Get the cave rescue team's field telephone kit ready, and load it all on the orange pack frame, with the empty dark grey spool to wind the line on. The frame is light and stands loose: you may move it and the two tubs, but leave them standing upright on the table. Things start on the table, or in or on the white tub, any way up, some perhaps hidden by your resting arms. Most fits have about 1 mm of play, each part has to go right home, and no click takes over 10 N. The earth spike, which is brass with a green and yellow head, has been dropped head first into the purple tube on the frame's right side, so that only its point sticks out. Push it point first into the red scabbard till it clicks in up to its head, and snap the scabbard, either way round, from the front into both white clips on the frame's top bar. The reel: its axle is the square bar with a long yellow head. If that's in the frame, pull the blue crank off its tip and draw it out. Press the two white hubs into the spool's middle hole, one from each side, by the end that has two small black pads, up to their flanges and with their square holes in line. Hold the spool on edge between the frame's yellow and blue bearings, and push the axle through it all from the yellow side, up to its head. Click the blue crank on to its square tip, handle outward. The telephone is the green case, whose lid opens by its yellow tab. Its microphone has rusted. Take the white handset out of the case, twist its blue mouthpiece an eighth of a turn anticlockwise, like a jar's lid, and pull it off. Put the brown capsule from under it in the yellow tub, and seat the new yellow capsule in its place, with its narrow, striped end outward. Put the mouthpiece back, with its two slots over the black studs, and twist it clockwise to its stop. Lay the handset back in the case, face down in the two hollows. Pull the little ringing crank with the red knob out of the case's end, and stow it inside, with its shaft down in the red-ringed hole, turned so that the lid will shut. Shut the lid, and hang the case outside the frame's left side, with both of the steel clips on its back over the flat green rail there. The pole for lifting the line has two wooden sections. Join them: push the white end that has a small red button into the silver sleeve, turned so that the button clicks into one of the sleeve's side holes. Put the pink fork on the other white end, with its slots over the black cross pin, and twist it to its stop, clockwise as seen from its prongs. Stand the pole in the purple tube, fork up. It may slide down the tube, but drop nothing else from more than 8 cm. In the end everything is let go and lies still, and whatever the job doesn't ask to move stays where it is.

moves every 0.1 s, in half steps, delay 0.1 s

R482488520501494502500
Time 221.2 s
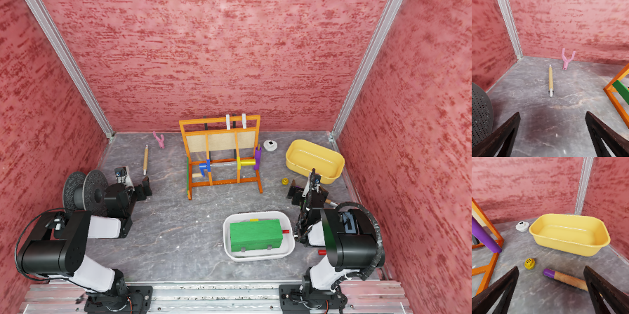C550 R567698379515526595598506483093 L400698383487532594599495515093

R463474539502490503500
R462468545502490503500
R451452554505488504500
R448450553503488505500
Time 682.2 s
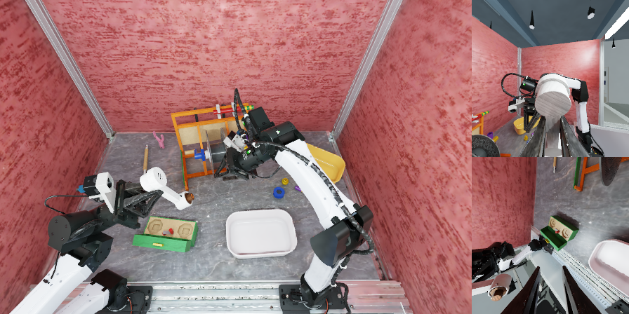C550 R485645348425565492564575517031 L458613320587456522523498403018

R473378376464488536500 L498498504
R483396391467488530500 L496498505
R490426426478492521500 L496498505
R493452455487494513500 L496500505
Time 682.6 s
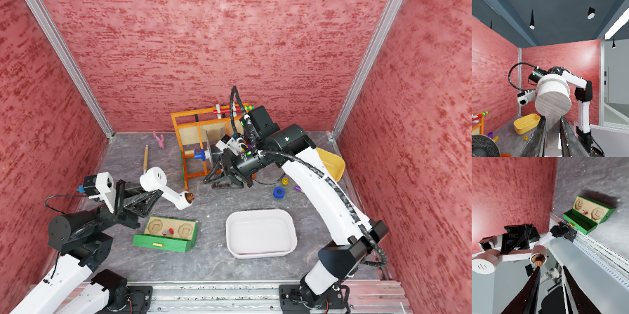C550 R481629332416551480551586507031 L458613320587456522523498403018

R498470473494496509500 L498500504
R497476480497496507500 L498500504
R498476482500496507500 L498500504
R497476483500496507500 L498500504
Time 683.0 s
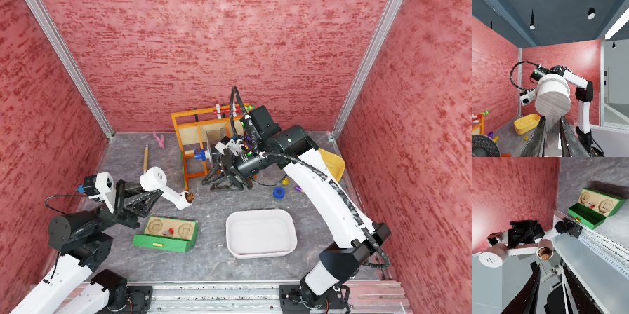C550 R481627329415548477549587503031 L458613320587456522523498403018

R497478483502496508500 L498500504
R497478483502496508500 L498500504
R497478483502494508500 L498500504
R497478483502494508500 L498500504
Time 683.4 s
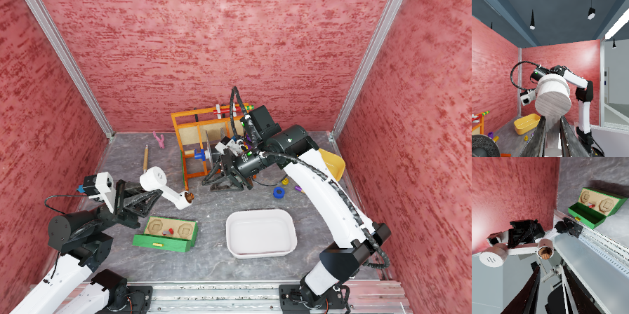C550 R481627329415548477549587502031 L458613320587456522524498403018

R497478483502494508500
R496478486502496508500
R496478486504496507500
R497480488504496507500
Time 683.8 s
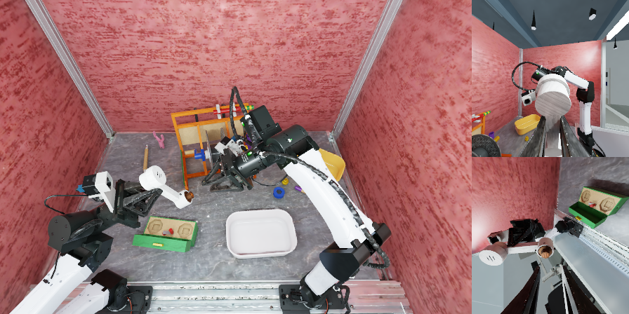C550 R481627329415548477549587502031 L458613321586455523525498403018

R497480488504496507500
R497482488503496505500
R497484488503496505500
R497484488503496505500
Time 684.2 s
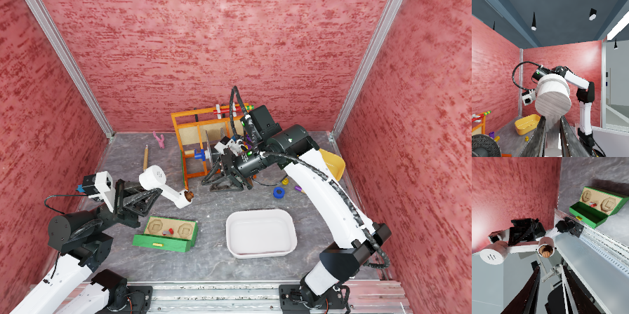C550 R481626329415547477548588503031 L458613321586455523525497403018

R498488489503496505500
R498488489503496505500
R498488489503496505500
R498488489503496505500
R498488489
R498488489
R498490492
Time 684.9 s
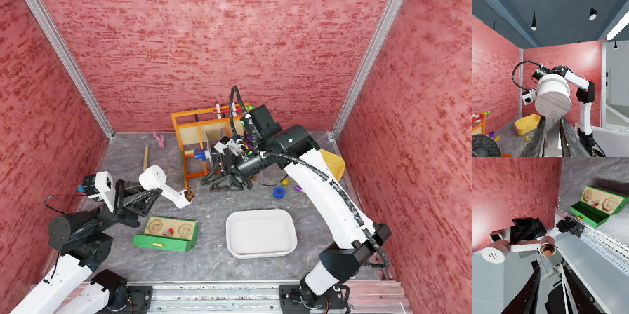C550 R481625328415547476547588503031 L458613321586455523525497403018

R500492496
R499494498
R500494500
R500494500
R500494500
R500494500
R500494500
R500494500
R500494500
R500494500
R500494500
R498496501
R498496501
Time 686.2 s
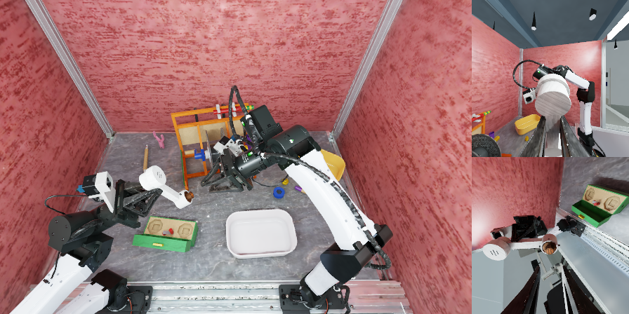C550 R481624327415546475547588504031 L458613321586455523525497403018

hold
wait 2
R486506497
R472512493499502503500
R464520491
